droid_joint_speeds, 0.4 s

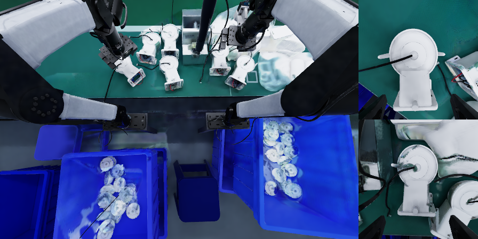R joints 1 81 63 -56 -3 4, 295 -234 523, 27 6 -96, -3 -100 -7, 87. L joints -12 81 58 -58 -11 -55, 264 232 498, 18 16 -97, 69 -72 1, 87. Camera -90 -5 961, 17 -1 -98, -1 -100 1

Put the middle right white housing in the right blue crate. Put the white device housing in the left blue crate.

[0.02, 0.06, -0.05, 0.08, -0.01, 0.02, 0.09, 0.01, 0.00, 0.00, 0.00, 0.00, 0.02, 0.09]
